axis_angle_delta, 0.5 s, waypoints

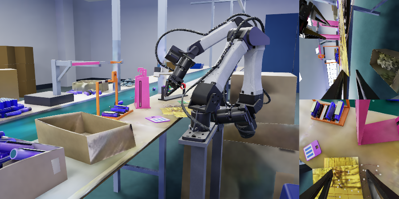R 226 -89 73, 39 38 -84, 43 -88 -20, 74. L 49 16 -3, 95 -18 -24, -25 -5 -97, 29. Camera -165 1025 258, 39 -90 -18, -92 -39 0

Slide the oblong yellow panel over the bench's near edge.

right position: 0.0 0.0 0.0; rotation: -0.75 -0.46 0.47 0.1; gripper: 7.4
left position: 0.7 0.7 0.7; rotation: 0.81 -0.57 -0.14 6.4
